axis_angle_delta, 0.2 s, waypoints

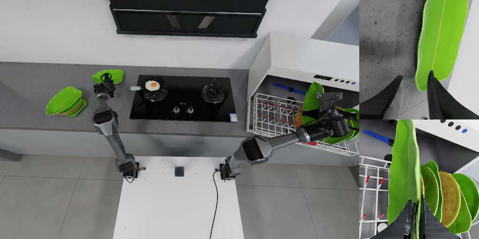R 185 -627 319, 63 -58 -52, -35 -81 47, 4. L 545 486 50, 75 13 -65, 64 11 76, 26. Camera -177 6 865, 48 0 -88, 1 -100 1

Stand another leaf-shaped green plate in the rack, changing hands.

right position: 0.0 0.0 -0.1; rotation: 0.90 -0.42 0.13 0.4; gripper: 0.0
left position: 0.0 0.0 0.1; rotation: -0.13 -0.42 0.90 0.2; gripper: 2.6
